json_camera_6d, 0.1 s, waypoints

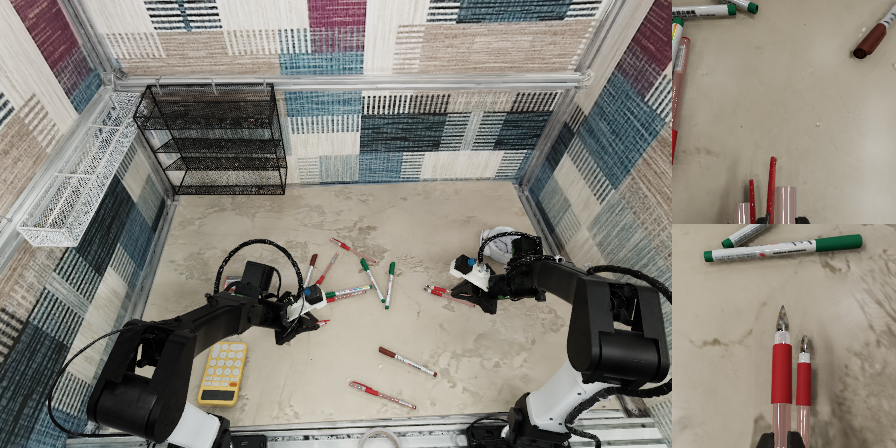R 298 169 911, -68 24 69, 33 -74 59, 8. L -55 233 866, 75 32 58, 21 72 -66, 13. Camera 880, -1 -63 -78
{"right": {"position": [0.298, 0.169, 0.911], "rotation": [-0.653, -0.630, -0.420, 0.333, -0.737, 0.588], "gripper": 0.008}, "left": {"position": [-0.055, 0.233, 0.866], "rotation": [0.632, -0.617, -0.468, 0.210, 0.718, -0.664], "gripper": 0.013}}

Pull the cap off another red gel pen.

{"right": {"position": [0.309, 0.198, 0.917], "rotation": [-0.638, -0.648, -0.416, 0.347, -0.725, 0.595], "gripper": 0.000}, "left": {"position": [-0.065, 0.260, 0.863], "rotation": [0.639, -0.618, -0.457, 0.279, 0.741, -0.611], "gripper": 0.000}}
